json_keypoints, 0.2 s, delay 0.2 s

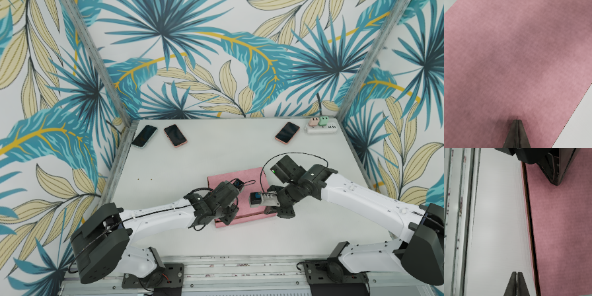R 166 -85 135, -4 45 -89, 100 8 -1, 0. L 209 40 85, 42 -38 -83, -68 -73 -1, 0. Camera -128 65 859, 62 0 -78, -2 -100 -2
{"right": {"points": [170.9, -138.9, 241.8, 155.6, -85.7, 134.9, 175.5, -84.2, 134.7]}, "left": {"points": [158.5, 85.9, 184.2, 201.8, 33.0, 85.1, 215.4, 47.6, 85.2]}}

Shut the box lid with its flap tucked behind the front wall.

{"right": {"points": [170.8, -139.0, 241.8, 155.5, -85.8, 134.9, 175.4, -84.3, 134.7]}, "left": {"points": [154.5, 84.5, 177.1, 192.9, 33.8, 74.9, 206.8, 48.1, 74.9]}}
